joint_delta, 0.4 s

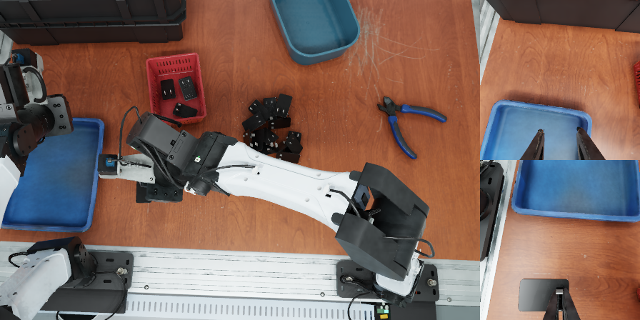R joints 66 115 87 -28 -15 -23, 167 177 101, -3 59 -81, 100 6 1, 5. L joints 10 65 43 -33 0 0, 293 351 131, 56 10 -82, 17 -99 0, 30. Camera 8 4 855, 26 -1 -96, 4 -100 2

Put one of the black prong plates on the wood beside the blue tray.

R542581561538540553495 L500500500500500500499
